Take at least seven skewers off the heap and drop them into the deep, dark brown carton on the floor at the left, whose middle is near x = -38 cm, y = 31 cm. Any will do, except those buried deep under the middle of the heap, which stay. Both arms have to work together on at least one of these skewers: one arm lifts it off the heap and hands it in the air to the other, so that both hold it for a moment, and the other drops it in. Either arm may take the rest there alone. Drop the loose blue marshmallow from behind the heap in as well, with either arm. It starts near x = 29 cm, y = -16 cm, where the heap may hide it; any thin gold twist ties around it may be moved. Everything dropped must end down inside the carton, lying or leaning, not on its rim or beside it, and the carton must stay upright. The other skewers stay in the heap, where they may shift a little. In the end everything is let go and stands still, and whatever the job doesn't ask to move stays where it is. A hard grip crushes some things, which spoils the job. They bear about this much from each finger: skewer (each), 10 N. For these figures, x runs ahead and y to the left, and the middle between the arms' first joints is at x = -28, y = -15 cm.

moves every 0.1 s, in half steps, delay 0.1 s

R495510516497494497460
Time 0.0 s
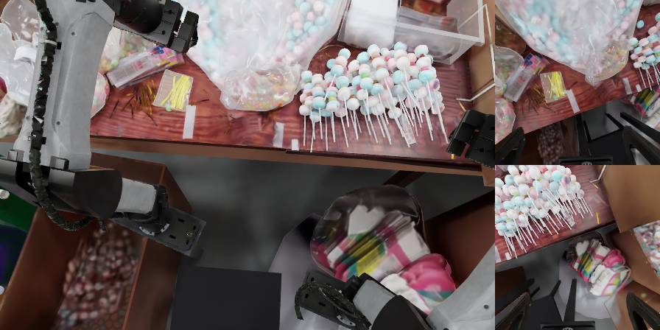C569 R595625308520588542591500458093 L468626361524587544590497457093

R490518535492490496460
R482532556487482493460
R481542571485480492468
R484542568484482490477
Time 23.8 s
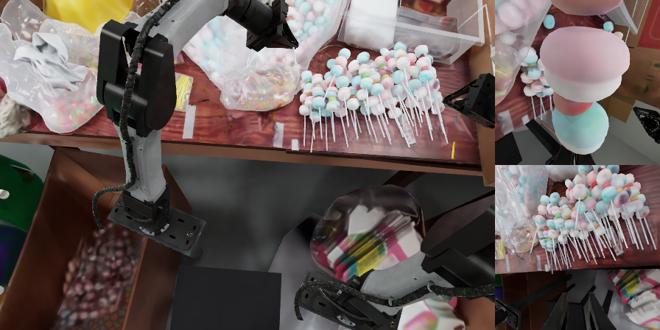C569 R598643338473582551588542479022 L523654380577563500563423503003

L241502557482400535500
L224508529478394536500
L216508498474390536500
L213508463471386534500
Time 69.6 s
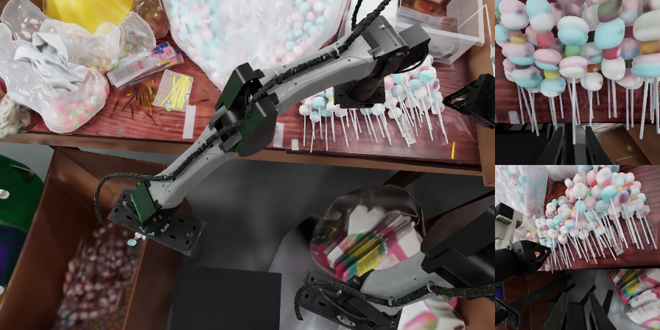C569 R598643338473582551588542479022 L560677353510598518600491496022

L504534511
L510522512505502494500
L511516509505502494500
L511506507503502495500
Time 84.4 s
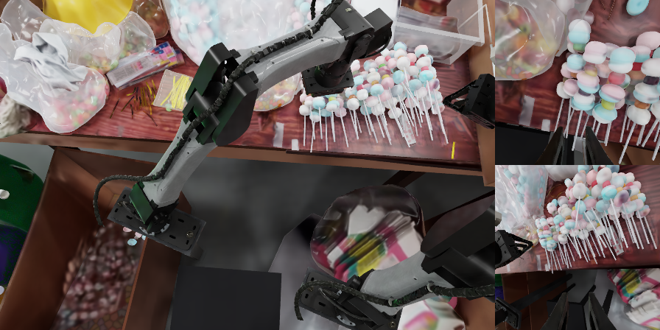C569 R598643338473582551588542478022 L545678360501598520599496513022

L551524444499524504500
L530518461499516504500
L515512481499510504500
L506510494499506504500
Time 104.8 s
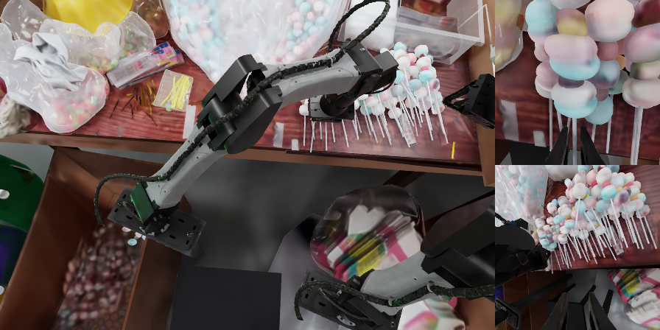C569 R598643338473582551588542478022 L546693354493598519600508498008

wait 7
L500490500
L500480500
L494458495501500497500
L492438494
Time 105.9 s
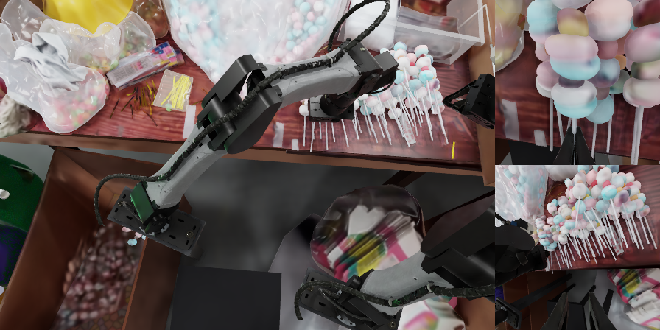C569 R598643338473582551588542478022 L545692353493598519600508498003

L481426487506500492500
L474426483507500489500
L476452484506500492500
L491480492505502494500
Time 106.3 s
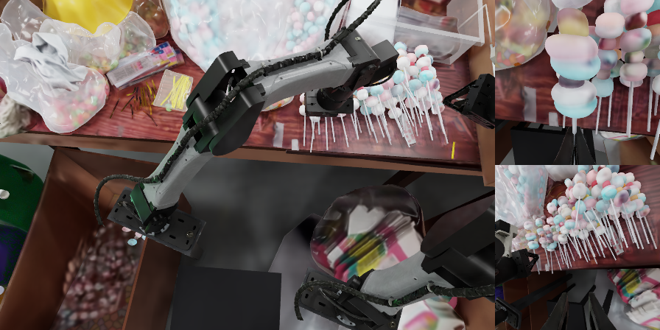C569 R598643338473582551588542478022 L542681352497598521600504498003

L506506500
L506518500
L506516500
L506516500
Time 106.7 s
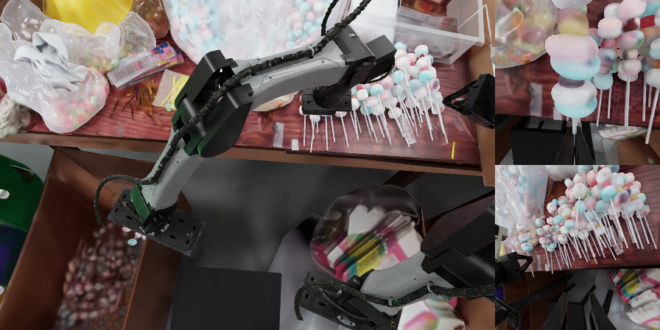C569 R598643338473582551588542478022 L541678351499597522600501498003

L504514499
L504514499
L502512499
L500512500
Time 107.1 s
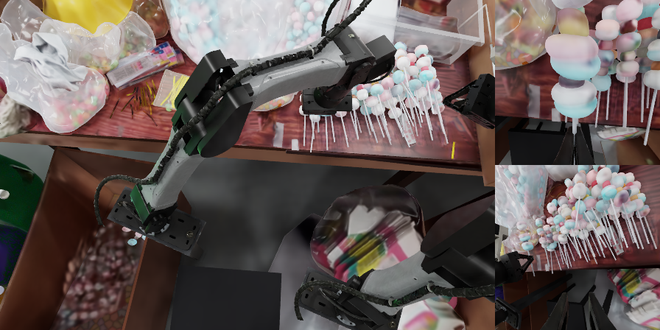C569 R598643338473582551588542478022 L542679352500597523600501498003

L500512500
L499510498
L499506498
hold
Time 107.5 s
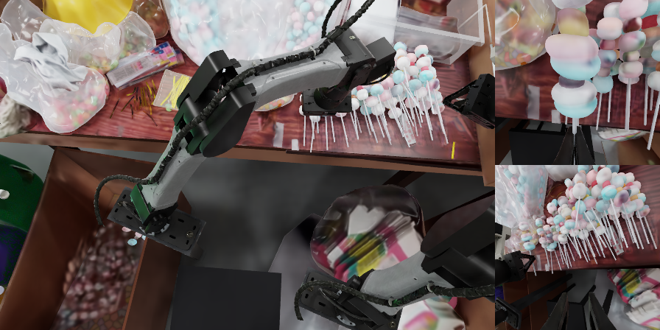C569 R598643338473582551588542478022 L541680352499597522600502499003

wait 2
L495498504500498500500
L486494515500494500500
L470488531500486500500
L449482550499478498500
L421474569501468496500
L397464579501462496500
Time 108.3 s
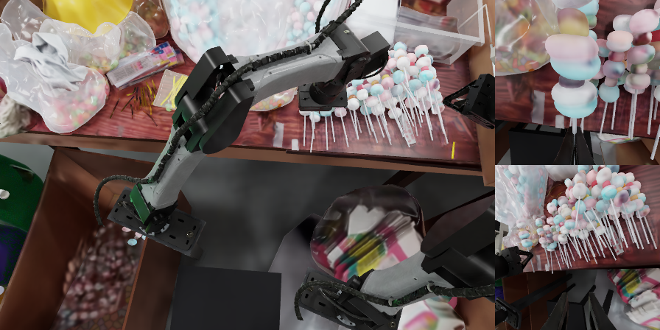C569 R598643338473582551588542478022 L537681356496598522600503504003

L382446584503456491500
L370428585508450487500
L351426579508444487500
L331430570508438487500
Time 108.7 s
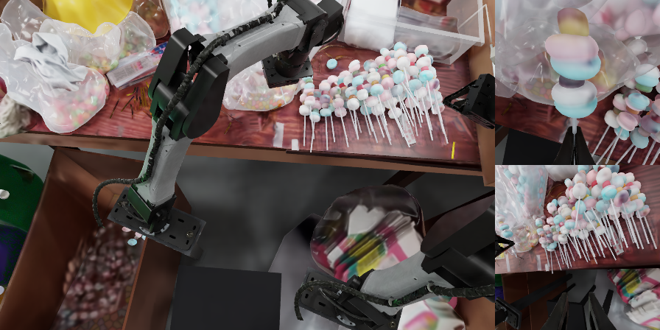C569 R598643338473582551588542478022 L517678371492598520596503528003

L316436556507434487500
L303440539507432487500
L297440520508430487500
L296440499511428488500
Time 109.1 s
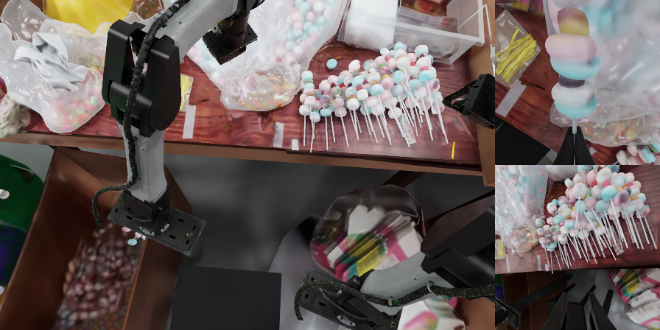C569 R598643338473582551588542478022 L485671383487597520580498560003

L298442478511426488500
L304448457511424488500
L309454435512422490500
L322458414512422490500
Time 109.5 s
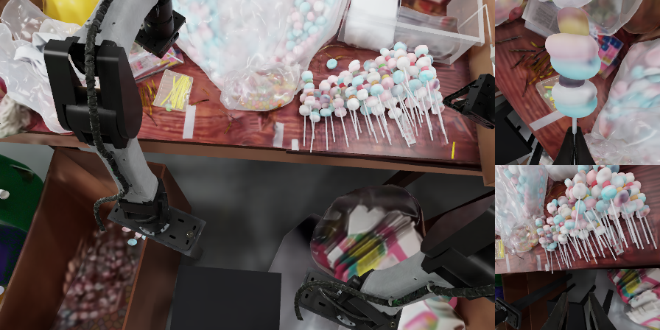C569 R598643338473582551588542478022 L449664381482597518548493588003

L340462398514424491500
L357464386515424493500
L377470375515426493500
L395474374515428495500
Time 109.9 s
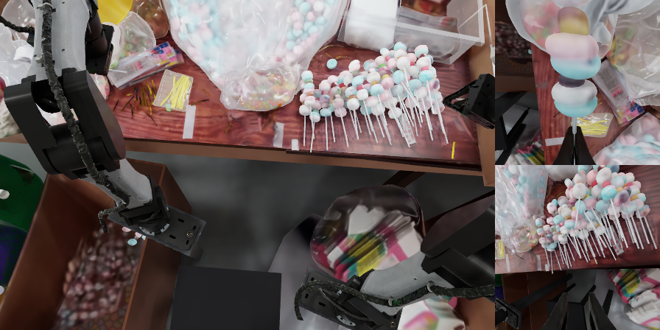C569 R598643338473582551588542478022 L420660365476596513506488599003

L415480370515430495500
L433482374514434498500
L451484377514438498500
L466488385515442500500
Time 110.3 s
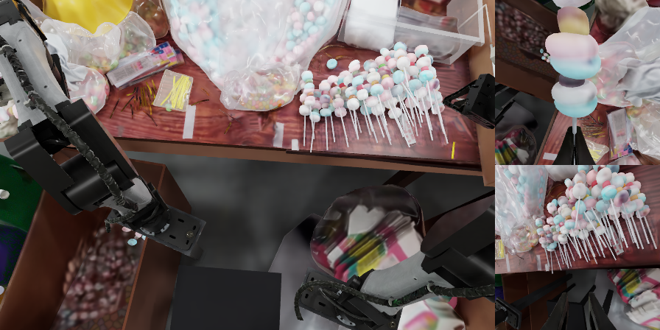C569 R598643338473582551588542478022 L403659343472596507468483593003

L479492393515446500500
L489492407513452500500
L494492422513458500500
L500494435511464501500
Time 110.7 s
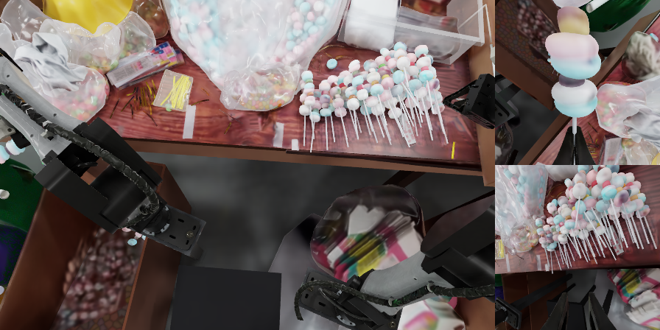C569 R598643338473582551588542478022 L397659325470595502442480579003

L506496448511470501500
L509494463511476501500
L510494478509484501500
L508492491509490501500
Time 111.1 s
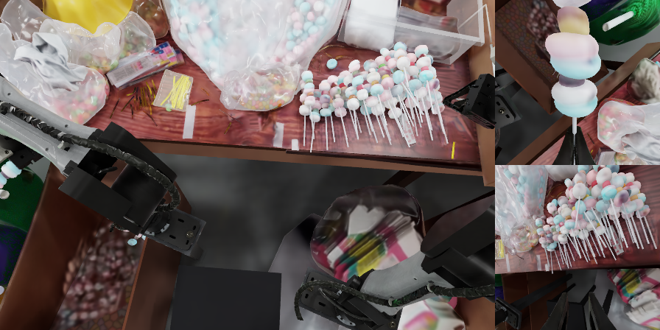C569 R598643338473582551588542478022 L396659316469595499430478568003

L508494499506494500500
L507492502506496500500
L507492502506496500500
L507492502506498500500
